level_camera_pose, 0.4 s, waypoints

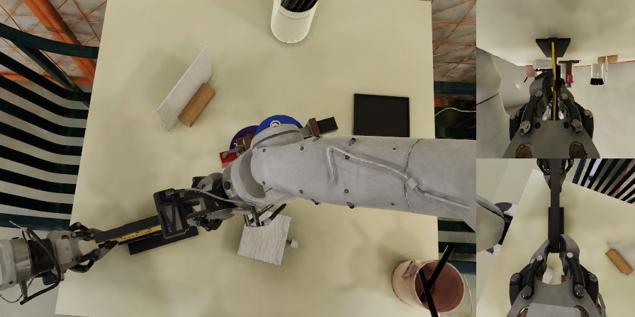R -96 756 77, -67 71 -21, -29 1 96, 17. L -248 832 32, 78 58 23, -28 0 96, 3. Camera 915, 0 97 23, 100 0 0
R476689269433571479471501596017 L438708258578558523472500596003

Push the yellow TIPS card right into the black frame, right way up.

R476689269433571479470501596000 L441708259578558523472500596000
